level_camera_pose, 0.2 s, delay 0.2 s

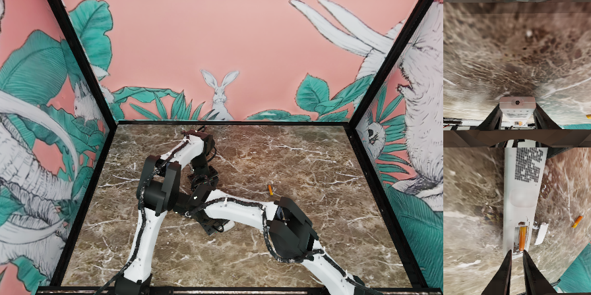R 8 840 352, 30 91 27, 73 -41 54, 18. L -51 864 475, 18 93 -33, 86 2 52, 48. Camera 881, 0 78 63, 100 0 0
R502710338530591527573459554018 L487716369518593467586502552048

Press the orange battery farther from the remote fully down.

R503708339532591528573458554017 L487718369516593468586502551030
